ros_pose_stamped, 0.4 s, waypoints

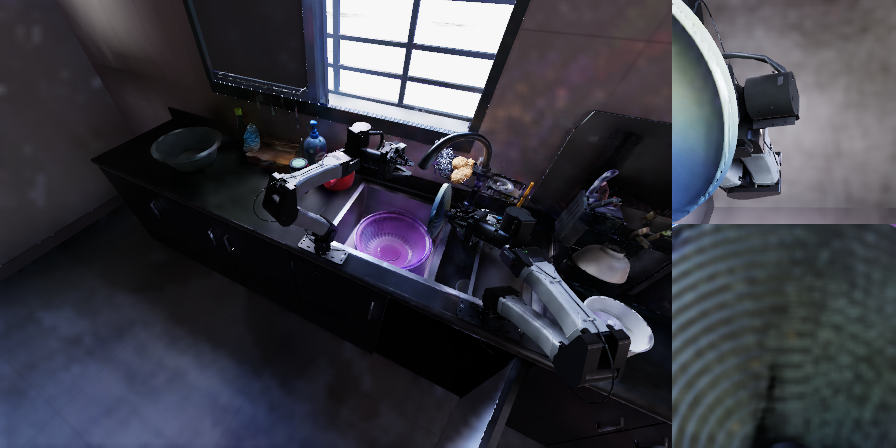R 157 -95 439, 40 90 -18, -21 -11 -97, 36. L 166 80 564, 2 -100 -1, -3 -1 100, 34. Camera -573 -56 1068, 61 33 -73, 47 -88 -1
right_pose: {position: {x: 0.1574, y: -0.0946, z: 0.4388}, orientation: {x: -0.738, y: 0.214, z: -0.087, w: 0.634}}
right_gripper: {position: 0.0358}
left_pose: {position: {x: 0.1664, y: 0.0802, z: 0.5637}, orientation: {x: 0.712, y: -0.002, z: 0.016, w: 0.702}}
left_gripper: {position: 0.0338}

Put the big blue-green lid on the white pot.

right_pose: {position: {x: 0.1415, y: -0.1563, z: 0.4453}, orientation: {x: -0.752, y: 0.290, z: -0.103, w: 0.583}}
right_gripper: {position: 0.0000}
left_pose: {position: {x: 0.1625, y: 0.0962, z: 0.5543}, orientation: {x: 0.715, y: 0.004, z: -0.004, w: 0.699}}
left_gripper: {position: 0.0341}
